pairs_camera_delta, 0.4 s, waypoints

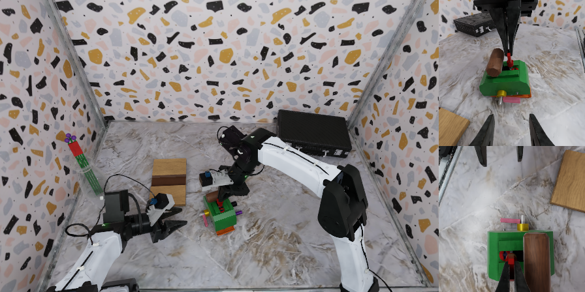R 5 160 808, -47 74 48, -36 -66 66, 5. L -116 212 776, 86 -6 51, 41 67 -62, 39. Camera 848, 3 -66 -75

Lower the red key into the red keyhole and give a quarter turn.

R: position x=+2 y=+18 z=+7 rotation rx=-4.2 ry=-0.2 rz=-0.4 grip=-5 | L: grip=+1
